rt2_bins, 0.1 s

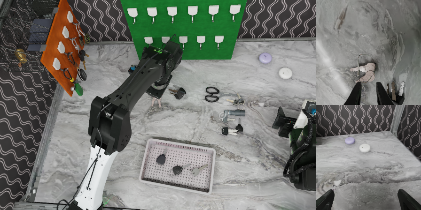R 364 -343 88, 93 -16 -33, -18 -98 -4, 90. L 459 132 62, 15 24 -96, 91 -41 4, 21. Camera -3 -1 868, 44 13 -89, 7 -99 -11

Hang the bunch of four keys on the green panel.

0 128 128 128 128 128 128 0 128 128 128 128 127 128 198
